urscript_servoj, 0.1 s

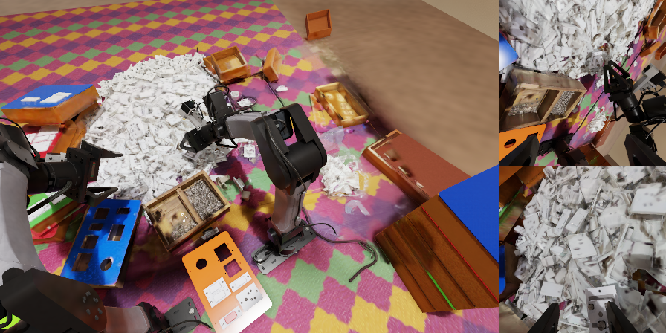R joints -2 95 58 -10 -35 -6, 424 -106 120, 57 57 -59, 44 -82 -37, 47. L joints 3 88 89 -73 42 -36, 324 103 246, 26 -64 -72, 44 -59 68, 83. Camera -108 3 707, 47 -32 -82, -55 -83 0
servoj([-0.0319, 1.6657, 1.0185, -0.1659, -0.6185, -0.0980]) # right
rq_move(125) # right
servoj([0.0502, 1.5372, 1.5550, -1.2740, 0.7269, -0.6274]) # left
rq_move(26) # left

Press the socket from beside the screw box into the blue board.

servoj([0.0332, 1.7096, 1.2064, -0.4516, -0.4059, -0.2318]) # right
rq_move(123) # right
servoj([0.0488, 1.5281, 1.5533, -1.2706, 0.7309, -0.6310]) # left
rq_move(28) # left
